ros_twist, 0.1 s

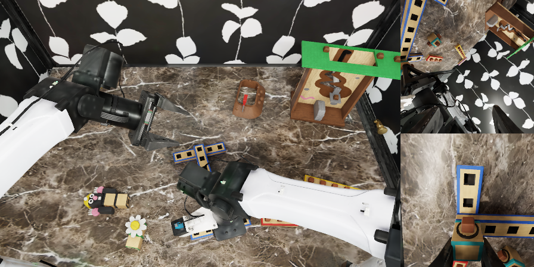R 153 -43 63, 1 1 -100, 97 25 1, 31. L 303 58 252, 5 -86 -51, 69 -34 64, 64. Camera 1 5 712, 53 1 -85, 0 -100 -1

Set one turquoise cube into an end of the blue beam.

right_twist: {linear: {x: 0.003, y: 0.005, z: 0.000}, angular: {x: 0.00, y: 0.00, z: 0.00}}
right_gripper: {position: 0.000}
left_twist: {linear: {x: 0.000, y: 0.000, z: 0.000}, angular: {x: 0.00, y: 0.00, z: 0.00}}
left_gripper: {position: 0.065}
